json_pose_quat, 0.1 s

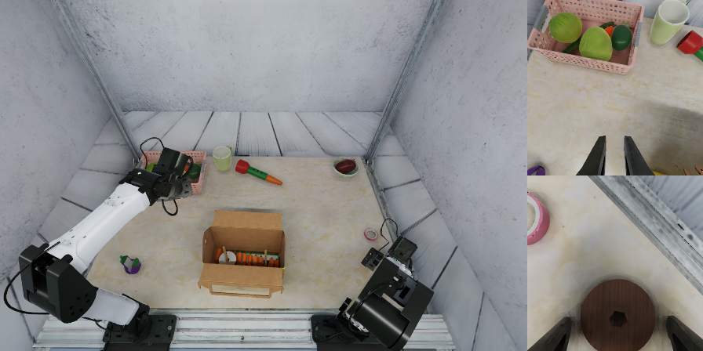R 187 -478 15, 36 -33 -87, -68 -73 0, 85. L 360 220 238, 61 14 -78, 23 -97 0, 18. Camera -145 -56 875, 66 0 -75, 0 -100 1
{"right": {"position": [0.187, -0.478, 0.015], "rotation": [0.092, 0.900, -0.353, 0.238], "gripper": 0.085}, "left": {"position": [0.360, 0.220, 0.238], "rotation": [0.036, -0.938, -0.108, -0.328], "gripper": 0.018}}

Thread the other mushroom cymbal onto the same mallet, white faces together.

{"right": {"position": [0.191, -0.479, 0.012], "rotation": [0.091, 0.902, -0.346, 0.240], "gripper": 0.080}, "left": {"rotation": [0.035, -0.938, -0.108, -0.328]}}
